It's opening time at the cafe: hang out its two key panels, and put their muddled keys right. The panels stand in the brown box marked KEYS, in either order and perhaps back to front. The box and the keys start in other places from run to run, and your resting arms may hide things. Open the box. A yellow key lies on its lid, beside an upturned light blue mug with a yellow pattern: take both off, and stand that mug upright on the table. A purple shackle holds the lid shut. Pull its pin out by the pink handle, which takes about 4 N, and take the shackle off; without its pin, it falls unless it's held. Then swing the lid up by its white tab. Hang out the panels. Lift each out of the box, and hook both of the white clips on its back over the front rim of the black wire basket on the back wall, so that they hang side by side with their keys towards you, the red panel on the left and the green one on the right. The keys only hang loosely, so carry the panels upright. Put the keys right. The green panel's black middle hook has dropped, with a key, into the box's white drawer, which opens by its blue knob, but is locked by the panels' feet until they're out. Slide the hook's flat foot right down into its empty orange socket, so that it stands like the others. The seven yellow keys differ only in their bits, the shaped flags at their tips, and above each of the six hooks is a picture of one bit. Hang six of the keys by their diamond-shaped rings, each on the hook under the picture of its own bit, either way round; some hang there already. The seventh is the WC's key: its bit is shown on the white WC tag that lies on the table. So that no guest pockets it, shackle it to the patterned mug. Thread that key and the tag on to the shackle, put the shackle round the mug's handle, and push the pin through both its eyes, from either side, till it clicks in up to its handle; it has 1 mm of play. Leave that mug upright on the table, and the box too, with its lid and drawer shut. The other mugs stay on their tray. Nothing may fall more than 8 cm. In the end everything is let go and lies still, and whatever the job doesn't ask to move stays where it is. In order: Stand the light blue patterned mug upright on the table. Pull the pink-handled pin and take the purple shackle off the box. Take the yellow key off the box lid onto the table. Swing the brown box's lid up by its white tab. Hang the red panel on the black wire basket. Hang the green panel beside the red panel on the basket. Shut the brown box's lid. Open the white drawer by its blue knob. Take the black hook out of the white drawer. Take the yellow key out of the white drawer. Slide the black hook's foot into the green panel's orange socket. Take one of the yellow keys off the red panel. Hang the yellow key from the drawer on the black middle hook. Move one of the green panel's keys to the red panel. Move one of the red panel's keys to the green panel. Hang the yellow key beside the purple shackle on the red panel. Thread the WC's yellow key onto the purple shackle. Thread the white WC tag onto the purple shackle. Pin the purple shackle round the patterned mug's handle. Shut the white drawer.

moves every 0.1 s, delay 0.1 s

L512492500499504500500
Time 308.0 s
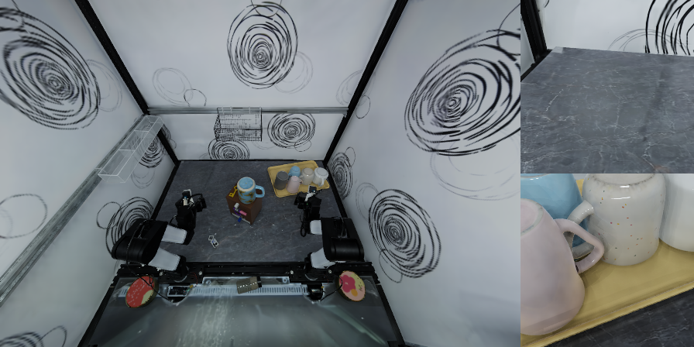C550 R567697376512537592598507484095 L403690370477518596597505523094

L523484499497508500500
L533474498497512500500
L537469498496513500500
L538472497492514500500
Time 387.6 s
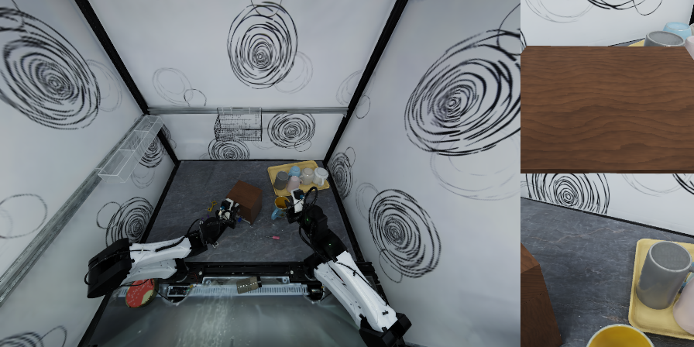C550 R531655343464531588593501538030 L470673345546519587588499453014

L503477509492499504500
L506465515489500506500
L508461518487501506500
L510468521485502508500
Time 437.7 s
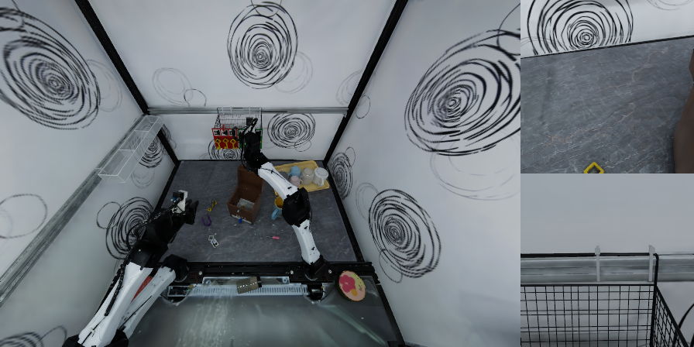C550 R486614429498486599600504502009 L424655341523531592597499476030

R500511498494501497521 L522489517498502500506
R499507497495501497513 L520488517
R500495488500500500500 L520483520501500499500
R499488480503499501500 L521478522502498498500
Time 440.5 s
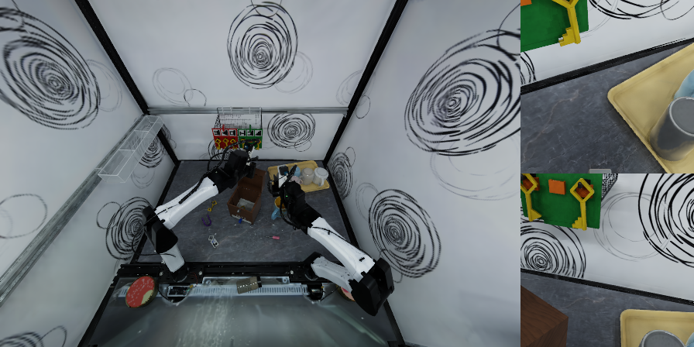C550 R520641365475516596597498525029 L488640386534548581592499462036

R511524471492492499500 L499502499
R510524471492492499500 L499502499
R508525472492492499500 L499502499
R507523476492492498500 L500502500
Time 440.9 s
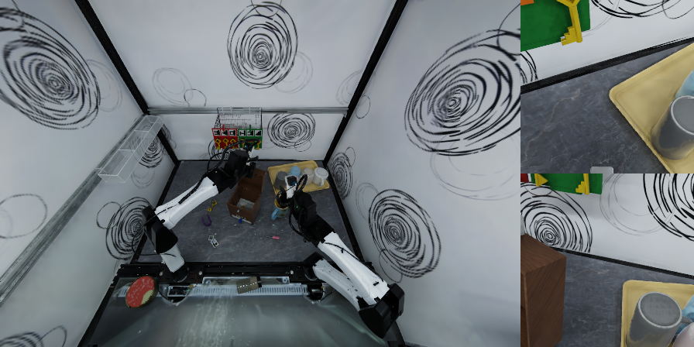C550 R526646355471521593596499530029 L488640386533549581593499462036

R504520480493493499500
R499515489495494499500
R498514492495495499500
R498510493496495499500
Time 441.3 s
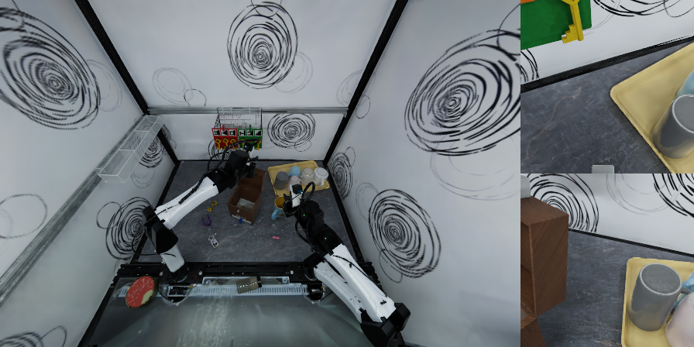C550 R529651348468526591594500533029 L488640386533549581593500462036

R499509493497496499500
R498508494498496500500
R498507495498496500500
R498506496498496500500
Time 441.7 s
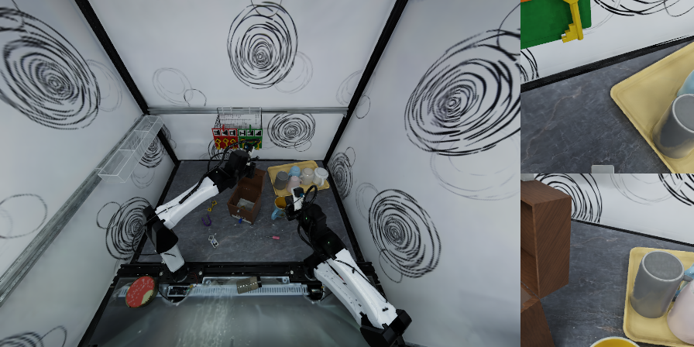C550 R531653344466529590594501535029 L488640386533549580593500462036

R498505496498496500500
R497505496498496500500
R496504498499496499500
R495502500499497499500
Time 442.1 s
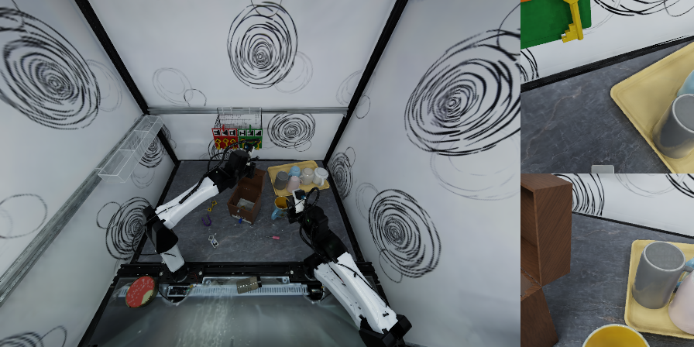C550 R532655342466530589593501536029 L488640386533549580593500462036

R495500502
R495499503
R495497503
R495497504501497500500
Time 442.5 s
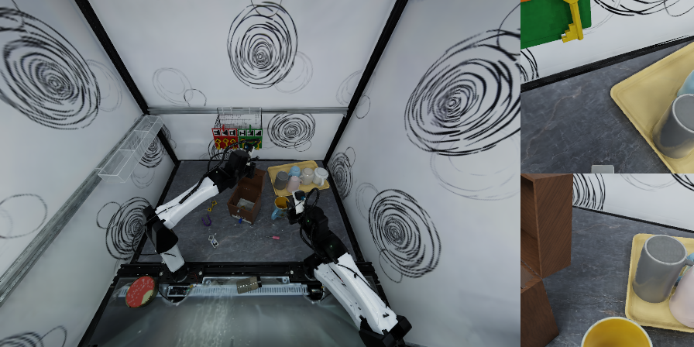C550 R532656342466532588593501536029 L488640386533549580593500462036

R495497504
R496496503
R497494502503499501500
R498493502503499501500
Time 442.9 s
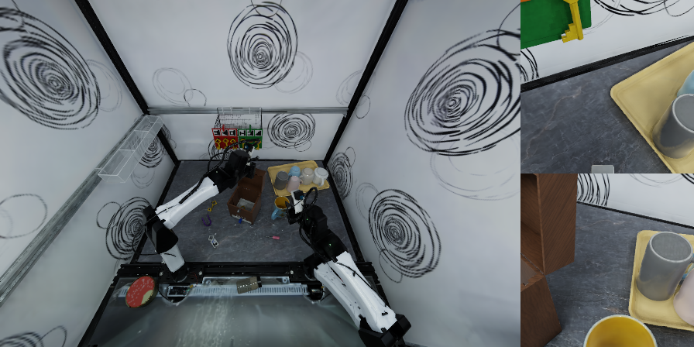C550 R531657342464533587593501538029 L488640386533549580593500462036

R499494501
R499497500
hold
hold
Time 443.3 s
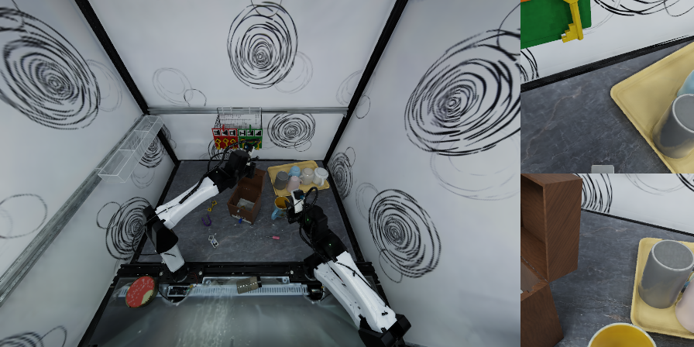C550 R531655343463531588592501539029 L488640386533549580593500462036

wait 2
L499503502496499501500
L498505505492499502500
L498510506487499505500
L498517504482500507500
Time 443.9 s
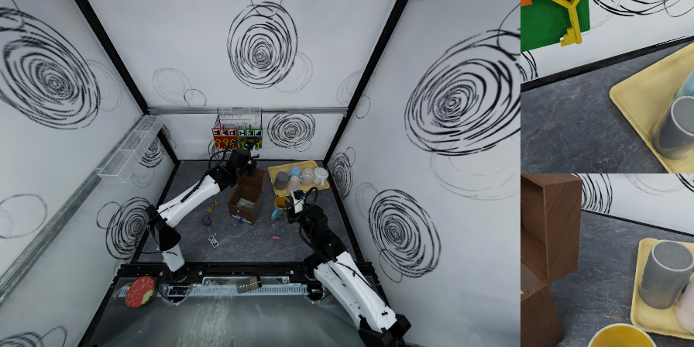C550 R531655343463531588592501539029 L490638388532552579593499463036

L494522502480500508500
L490526500479500509500
L489528497483500508500
L490527496487500506500
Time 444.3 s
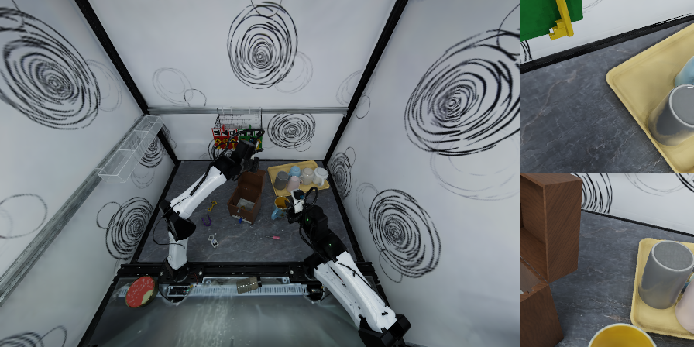C550 R531655343463531588592501539029 L491640391530562572593498463036

L491525495490500505500
L493519499493500503500
L494518502495500502500
L494517504496500501500
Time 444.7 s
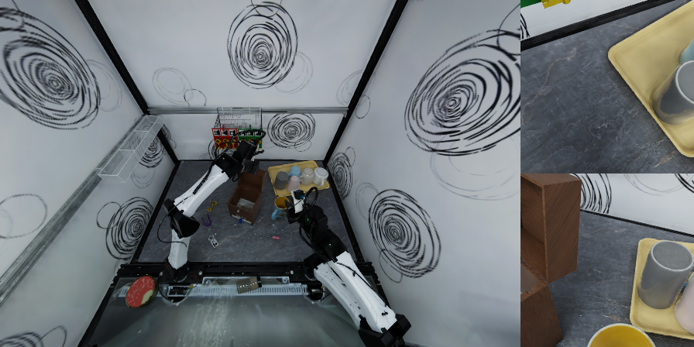C550 R531655343463531588592501538029 L491645390528568567593499462036

L495516503496500501500
L495515503497500501500
L496511502
L496511502
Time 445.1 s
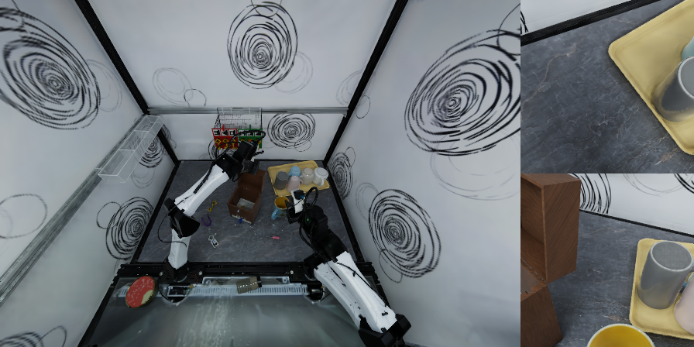C550 R531655343463531588592501538029 L490647390528569566593499462036

L496508502
L496507502
L496506501
L497503501
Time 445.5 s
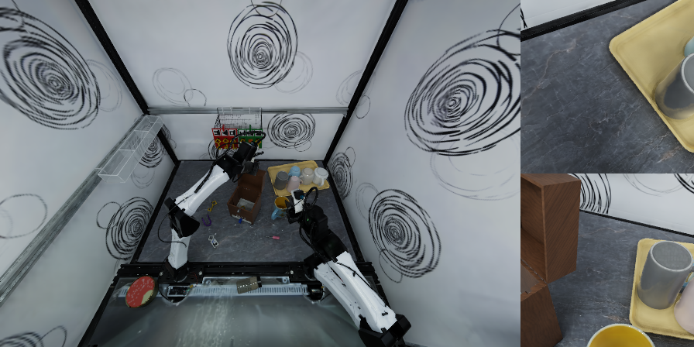C550 R531655343463531588592501538029 L490649390527571565593499463036

L498499500
L499495499
L499495499
L499496499
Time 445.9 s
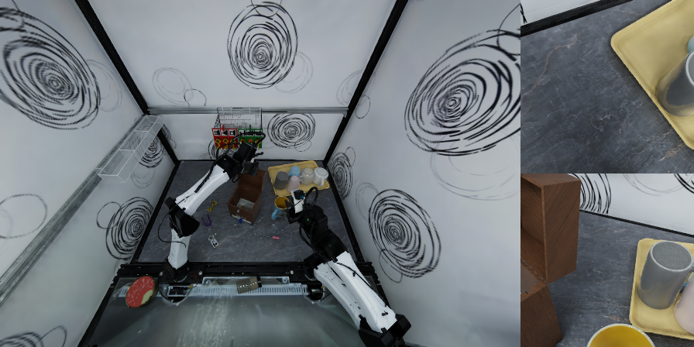C550 R531655343463531588592501538029 L489650391527571565593499463036

L499496499
L499496499
L499496499
L499496499
L499496499
L499496499
L499497499
L499497499
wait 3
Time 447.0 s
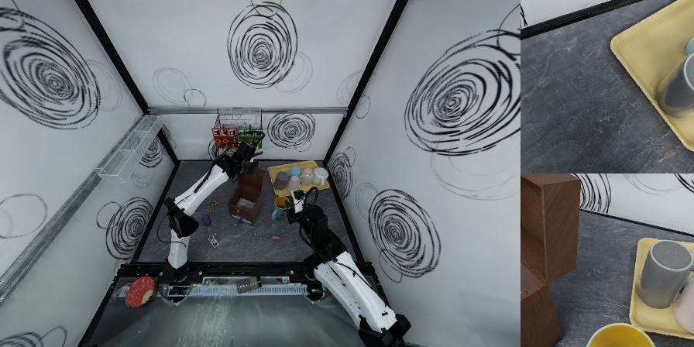C550 R531655343463531588592501538029 L489649390528570565593499463036

hold
L500501500499500501495
L500501500499500501495
L500501500500500501495
L500502501500500501495
L500503501500500501495
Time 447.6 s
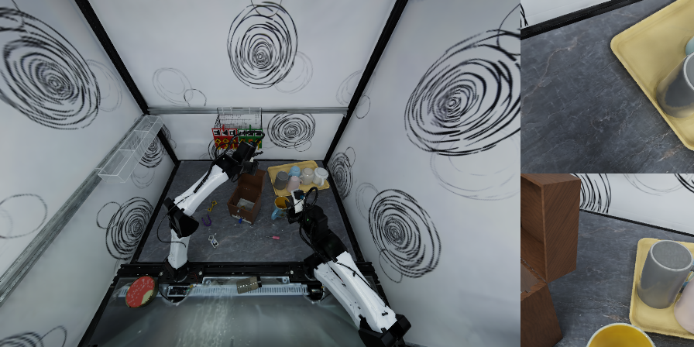C550 R531655343463531588592501538029 L489648390527571565593499463029

L500503501500500501495
L500503501500500501495
L500502501500500501495
L500502501500499500495
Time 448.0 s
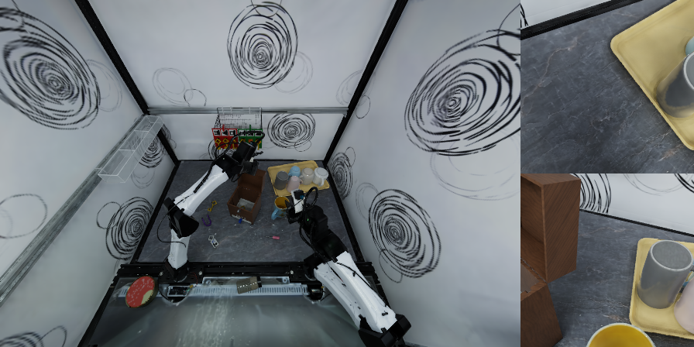C550 R531655343463531588592501538029 L489648390527571565593499462021

L500502501500499500495
L500502501500499500495
L501502501499500500495
L501502501499500500495
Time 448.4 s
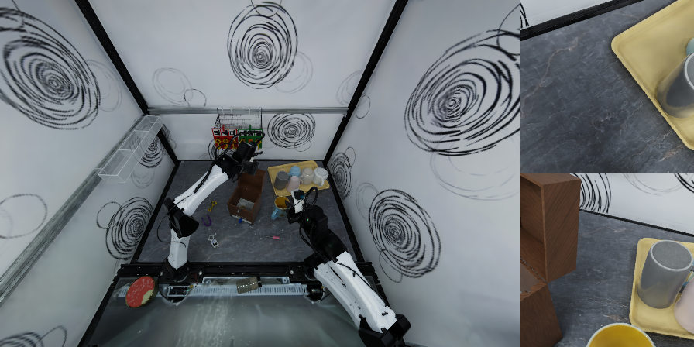C550 R531655343463531588592501538029 L489648390527571565593499462016

L501502501499500500495
L501502501499500500495
L497499486498500501508
L493495473497500502500
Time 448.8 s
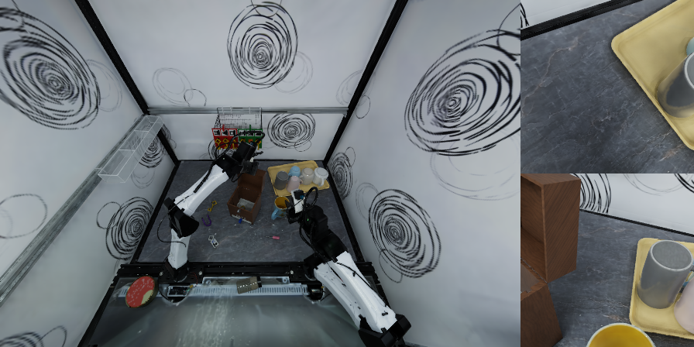C550 R531655343463531588592501538029 L489648390527571565593499462016

L487494460501500500500
L480493449505499498500
L482495454505500498500
L484500460507499497500
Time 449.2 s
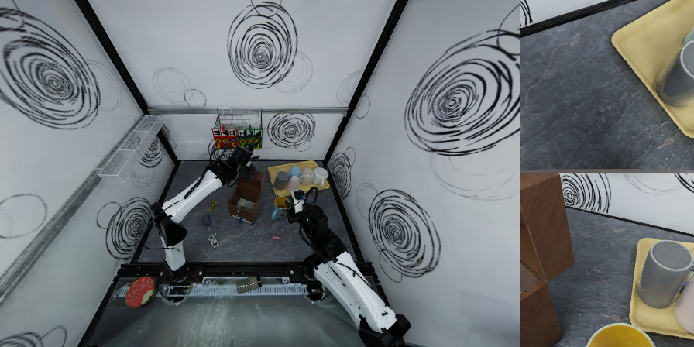C550 R531655343463531588592501538029 L485647380528568567592499462016

L488504467511498495500
L489504472510498495500
L488508469510498495500
L488511470512498494500
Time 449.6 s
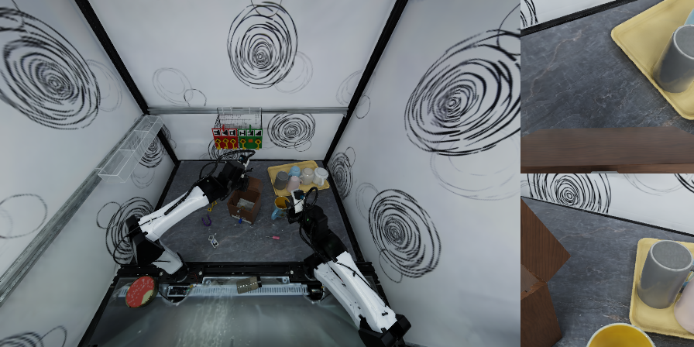C550 R531655343463531588592501538029 L480647369531561573592500461016

L489510473510498495500
L489515472510498494500
L490516474512498493500
L490516477511498493500
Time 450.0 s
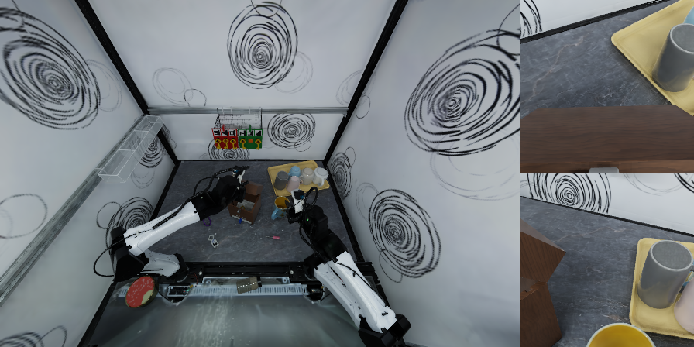C550 R531655343463531588592501538029 L477651360533551579592501461016

L490520477511498494500
L491521478513498492500
L491520481511498493500
L492521483511498493500
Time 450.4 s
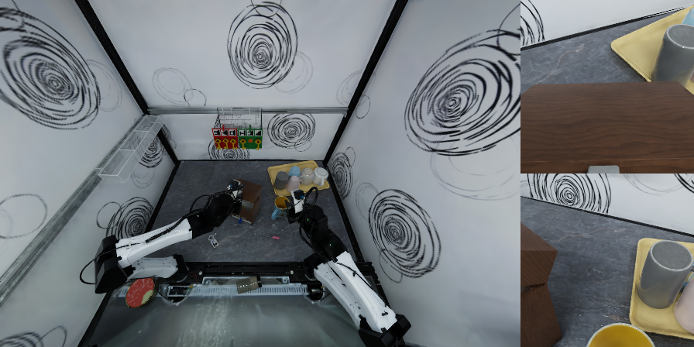C550 R531655343463531588592501538029 L473660351535540585592502461016

L494517488511498493500
L494518488511498493500
L495513491508499494500
L495511493506499495500
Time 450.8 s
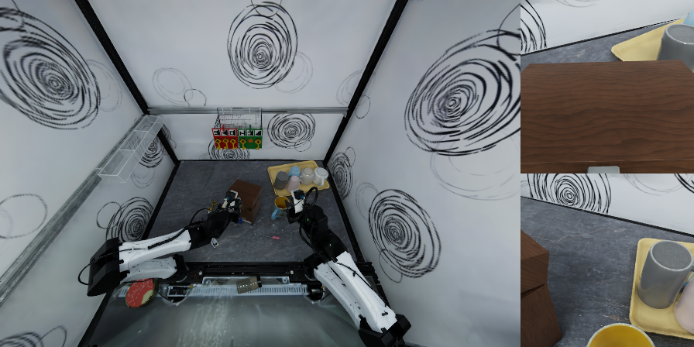C550 R531655343463531588592501538029 L472666347536530589592502462016

L496511493505499495500
L496512493505500495500
L496510494504499496500
L497510495503499497500
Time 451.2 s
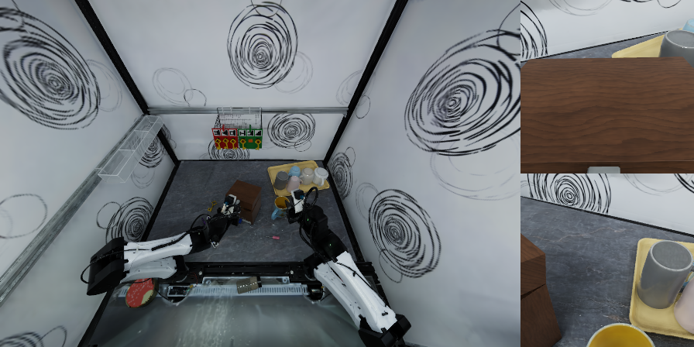C550 R531655343463531588592501538029 L471668346537524590593501462016

L497510495503499497500
L497512494503500497500
L497514494503500498500
L497513494503500498500
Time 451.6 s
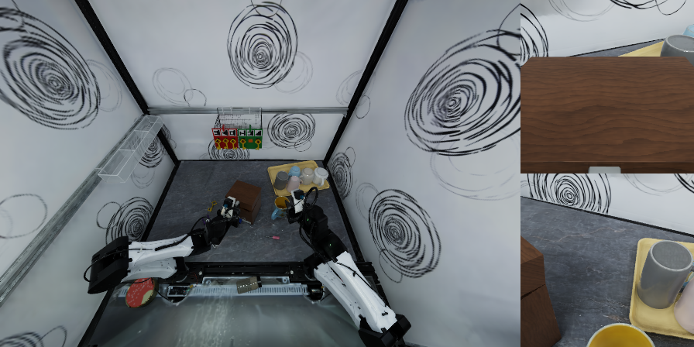C550 R531655343463531588592501538030 L471670346536520591593500463016

L497511495
L498509495
L498508496
L498507496
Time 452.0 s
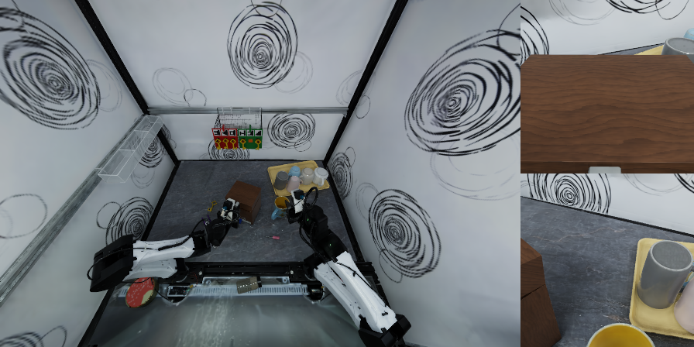C550 R531655343463531588592501538030 L471671345536518591593500463016

L498507496
L498507496
L498507496
L499505497
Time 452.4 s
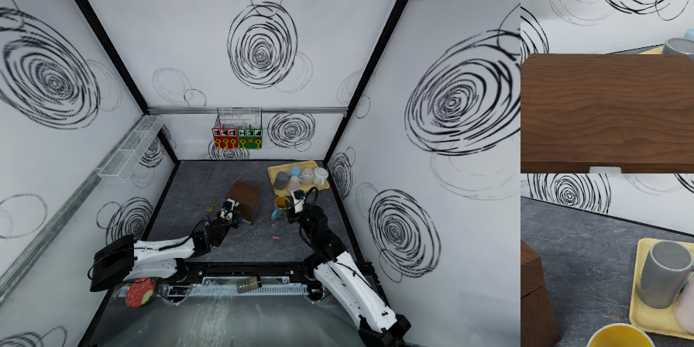C550 R531655343463531588592501538030 L470672345537518591593499463016

L499504498
L500503499
L500502499
L500502499
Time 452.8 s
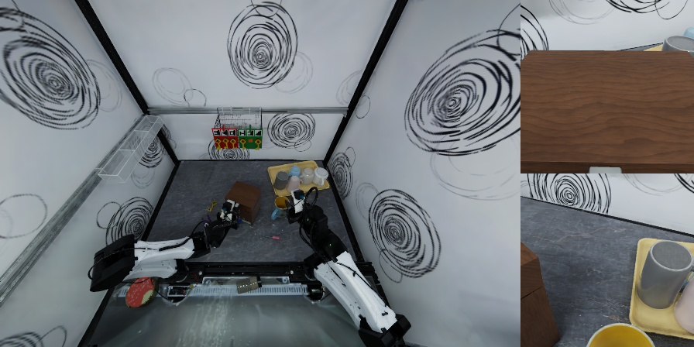C550 R531655343463531588592501538030 L470672344537518591593500463016

hold
L500501500499500500521
L500501500499500500521
L500500500500500501512
hold
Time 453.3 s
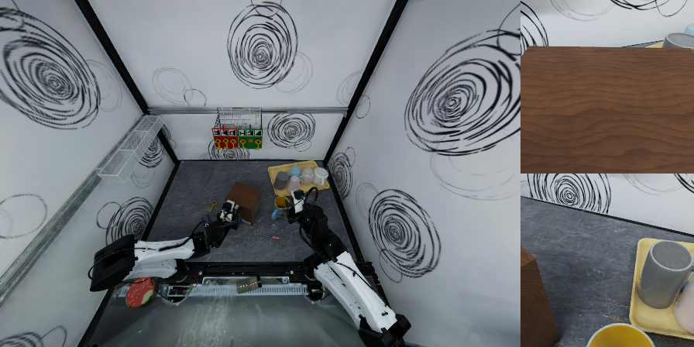C550 R531655343463531588592501538030 L470673344537519591593499463036

L500498500
L500498501
L496496490
L492493479
L490504474498501501500
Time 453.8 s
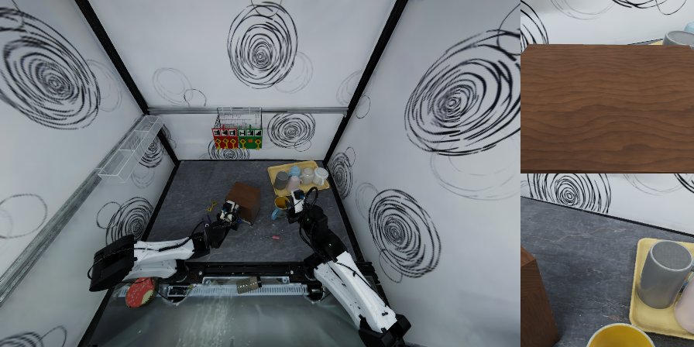C550 R531655343463531588592501538030 L470672341538519591592500462036

L487517476496499502500
L488537485492499505500
L491548490490499506500
L494543495490499504500
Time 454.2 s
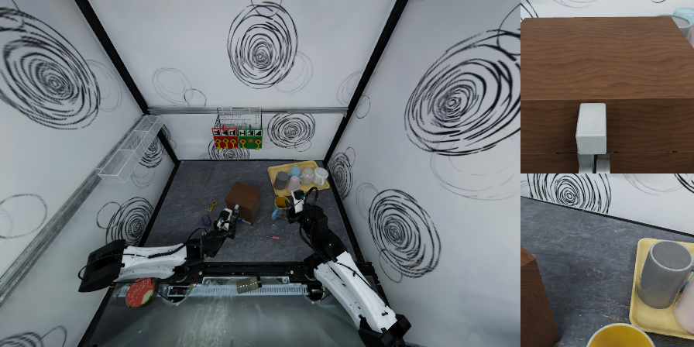C550 R531655343463531588592501538030 L468678335539523589592500460036

L498543499489499504500
L500542502488500503500
L502540503488500502500
L502539504488500501500
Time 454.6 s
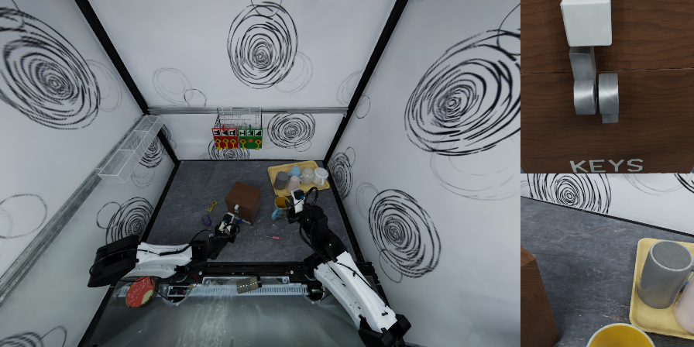C550 R531655343463531588592501538030 L466692334535536586592504461036

L504533504489499499500
L505529504490499498500
L506523504491499497500
L506511505494499495500
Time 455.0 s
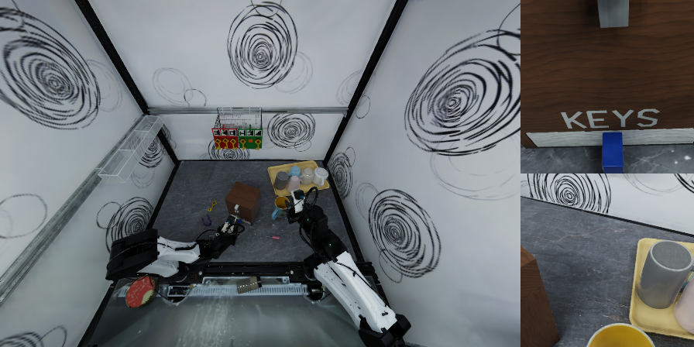C550 R531655343463531588592501538030 L466705334532548582592506461036

L507506505496499495500
L509504505497499495500
L508506505496499496500
L508504506497499496500
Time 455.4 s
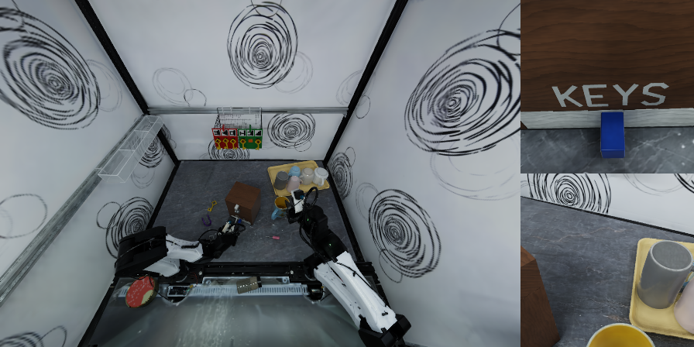C550 R531655343463531588592501538030 L465711334530553579592505461036

L509501507497499495500
L510501507498499495500
L510502507498499495500
L509501506498499495500
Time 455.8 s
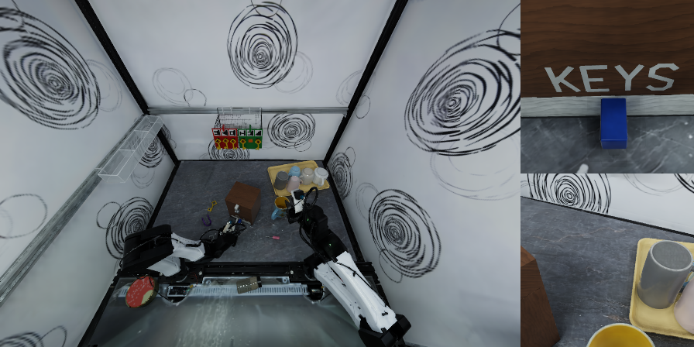C550 R531655343463531588592501538030 L465714334530556577592504462036

L509497507499499495500
L509494507500499494500
L509493507500499495500
L508494507500499495500
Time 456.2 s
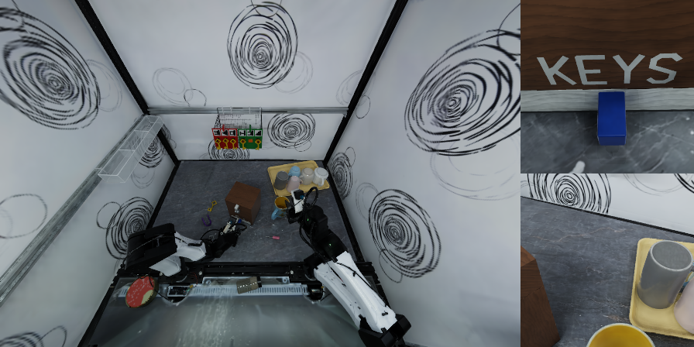C550 R531655343463531588592501538030 L465714334530557577592503462036

L508494506500499496500
L506495505500499497500
L504497502
L502499501
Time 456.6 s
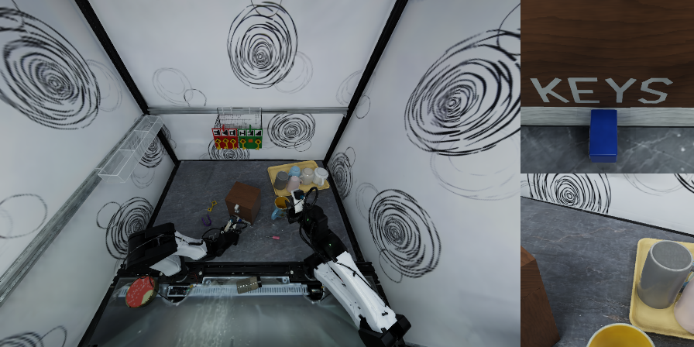C550 R531655343463531588592501538030 L467713335531556577593500462036

hold
hold
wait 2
L501502505504500499500
L502504510508500497500
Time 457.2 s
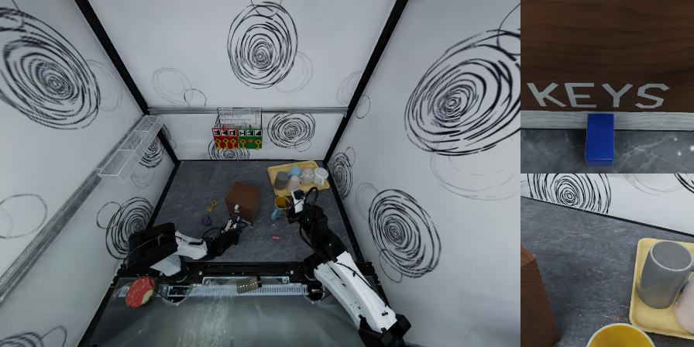C550 R531655343463531588592501538030 L468713336532555577593499463036

L501503510508500497500
L500499510509500497500
L500494510510500496500
L499496510510500497500
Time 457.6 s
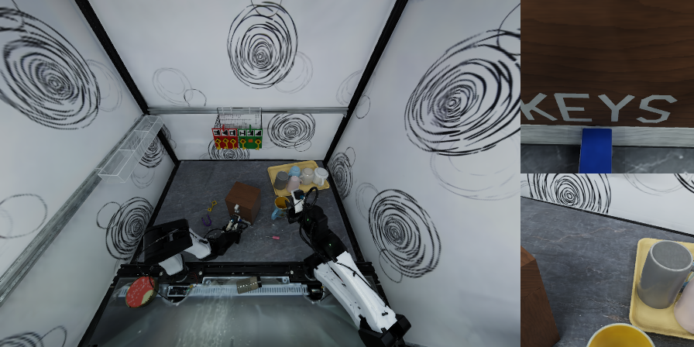C550 R531655343463531588592501538030 L470715339534550580593497463036

L497498507509500499500
L497496506509500499500
L498495507509500498500
L497496508508500499500
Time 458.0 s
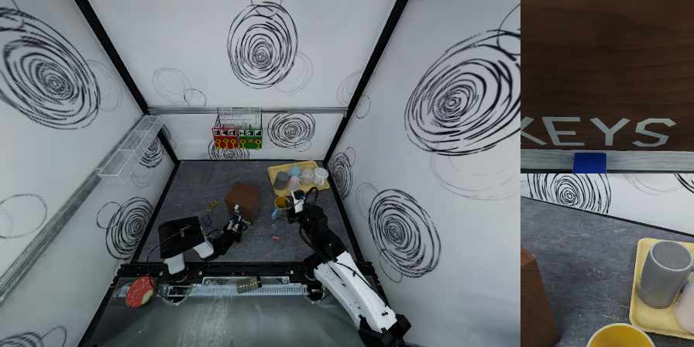C550 R531655343463531588592501538030 L471716341535545582592497462036

L496496506507499499500
L496494503505500500500
L496495500504500500500
L495496500503500501500
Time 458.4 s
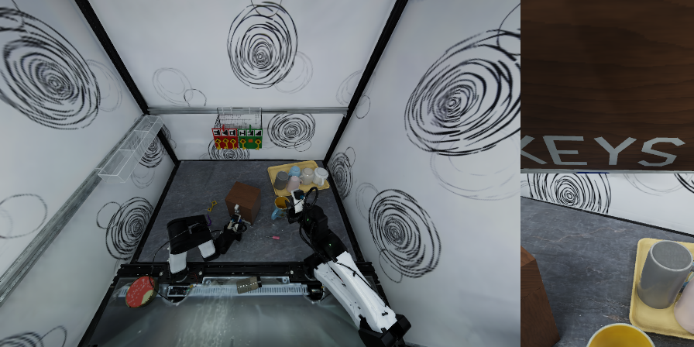C550 R531655343463531588592501538030 L472716343536540584592497462036

L494498499
L494500498502500502500
L494501498
L495501499
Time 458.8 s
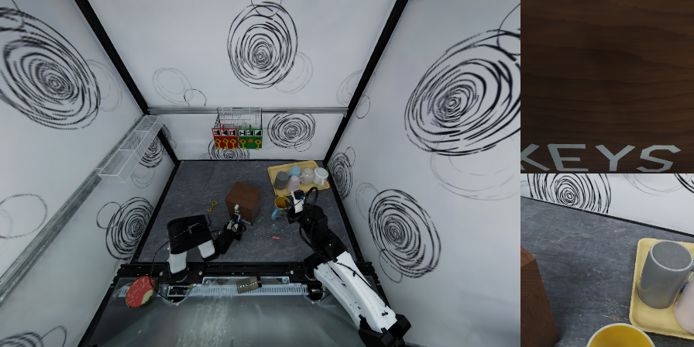C550 R531655343463531588592501538030 L471715343536538585592498461036

L497500500
hold
hold
hold
